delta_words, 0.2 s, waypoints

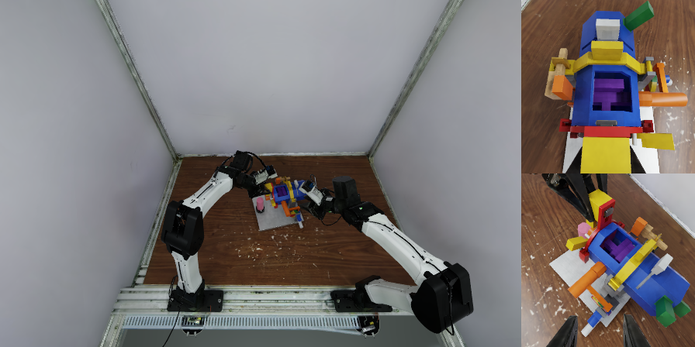R 162 704 438, -62 60 50, 56 -11 82, 41. L 14 736 522, 70 70 16, 24 -1 -97, 28. Camera 910, -1 77 64, 100 2 0

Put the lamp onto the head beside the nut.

R right 0 tipaway 0 open 1 L down 9 tipaway 0 close 13
